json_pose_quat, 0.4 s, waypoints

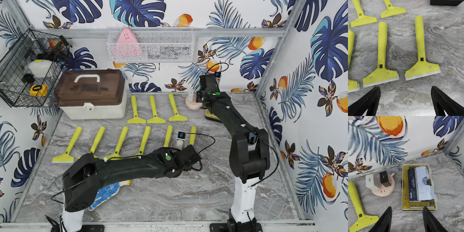R 545 -254 192, 73 -26 -63, -34 -94 0, 46. L 279 -88 103, 66 -12 -74, -21 -98 -3, 77. Camera -128 -61 883, 62 -1 -78, -1 -100 0
{"right": {"position": [0.545, -0.254, 0.192], "rotation": [0.072, 0.889, -0.155, 0.425], "gripper": 0.046}, "left": {"position": [0.279, -0.088, 0.103], "rotation": [0.026, 0.928, -0.102, 0.357], "gripper": 0.077}}

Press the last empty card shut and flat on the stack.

{"left": {"position": [0.280, -0.087, 0.110], "rotation": [0.030, 0.925, -0.093, 0.366], "gripper": 0.078}}
